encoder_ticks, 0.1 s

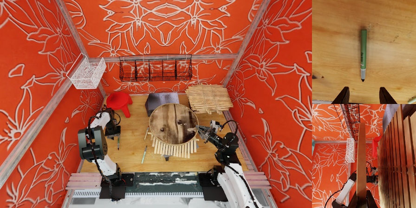R joints -4 30 13 17 -50 89, 236 -193 235, 70 71 0, 0 0 -100, 9. L joints 10 96 66 -67 0 -1, 254 348 73, -13 -4 -99, 19 -98 1, 42. Camera -159 35 909, 66 2 -75, 0 -100 -3
1998,2391,2195,2238,1482,3060,9,2160,3143,2798,1280,2053,2039,42

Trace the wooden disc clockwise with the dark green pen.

1998,2391,2195,2238,1482,3060,0,2161,3150,2782,1207,2048,2040,40
